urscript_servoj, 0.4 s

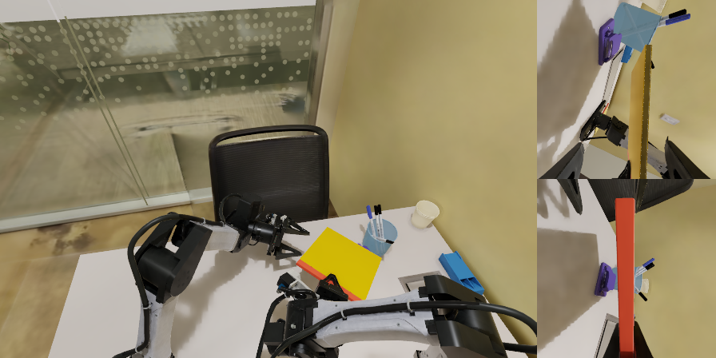R joints 81 101 66 -85 66 40, 191 -103 162, 87 -35 -36, 28 -26 93, 7. L joints -28 119 65 23 69 -82, 325 -45 113, -17 -97 -19, 34 -24 91, 69. Camera -109 52 817, 70 -1 -71, -1 -100 0
servoj([1.4076, 1.7708, 1.1567, -1.4809, 1.1603, 0.6966]) # right
rq_move(234) # right
servoj([-0.4932, 2.0821, 1.1314, 0.3946, 1.2067, -1.4392]) # left
rq_move(64) # left

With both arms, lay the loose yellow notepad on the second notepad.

servoj([1.2942, 1.3972, 1.0681, -1.4227, 0.9707, 0.3867]) # right
rq_move(255) # right
servoj([-0.4375, 1.8323, 1.0062, 0.2248, 1.1100, -1.1960]) # left
rq_move(61) # left
